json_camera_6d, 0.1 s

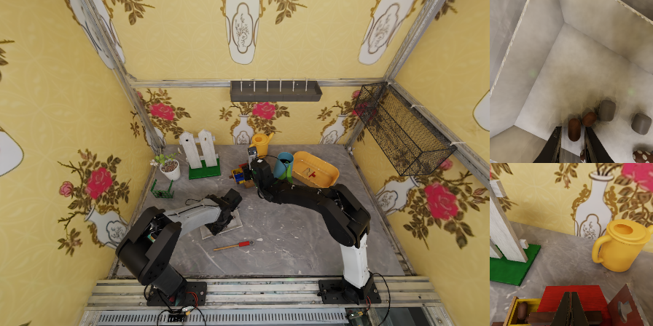R 19 -3 848, -31 -47 82, 94 -26 21, 0. L -118 273 797, -18 49 85, 69 -56 47, 21. Camera 802, -1 -64 -77
{"right": {"position": [0.019, -0.003, 0.848], "rotation": [-0.111, -0.842, -0.528, 0.943, -0.256, 0.211], "gripper": 0.000}, "left": {"position": [-0.118, 0.273, 0.797], "rotation": [-0.705, -0.667, 0.241, 0.687, -0.557, 0.467], "gripper": 0.021}}

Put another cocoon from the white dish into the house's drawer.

{"right": {"position": [0.023, 0.021, 0.865], "rotation": [-0.174, -0.871, -0.459, 0.940, -0.286, 0.187], "gripper": 0.000}, "left": {"position": [-0.118, 0.273, 0.797], "rotation": [-0.705, -0.667, 0.241, 0.687, -0.557, 0.467], "gripper": 0.021}}
